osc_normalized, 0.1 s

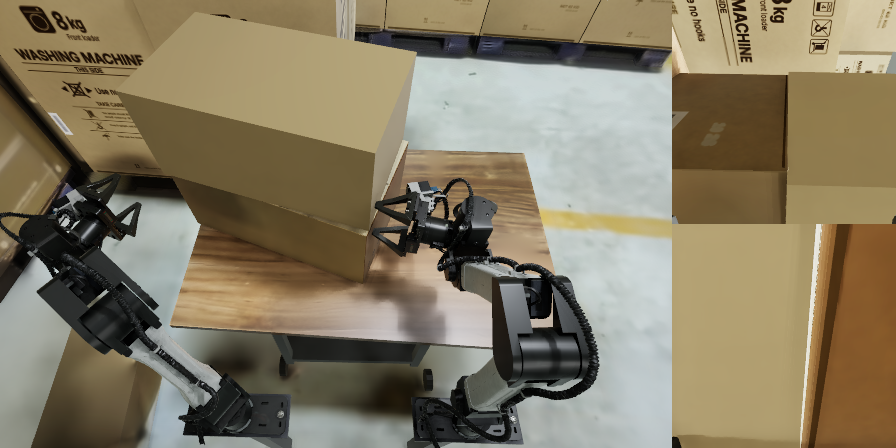R 334 -55 229, 24 97 0, 1 0 -100, 94. L 405 496 220, 93 -36 -1, 2 1 100, 94. Camera -117 5 891, 55 3 -83, 3 -100 -2

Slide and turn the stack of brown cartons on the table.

[-0.014, 0.055, 0.002, 0.003, -0.001, -0.033, -1.00, 0.000, 0.000, 0.000, 0.000, 0.000, 0.000, -1.00]
